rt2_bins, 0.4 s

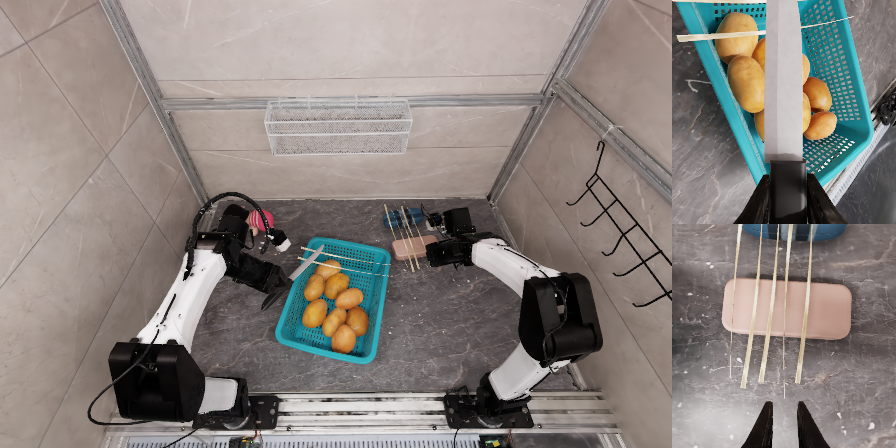R 402 -241 107, 48 12 -87, 24 -97 0, 18. L 250 193 205, 11 -59 -80, -52 -72 46, 24. Camera -133 54 883, 65 1 -76, 0 -100 -1

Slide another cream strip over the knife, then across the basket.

0 134 125 109 127 129 121 204 128 128 128 128 128 128 255
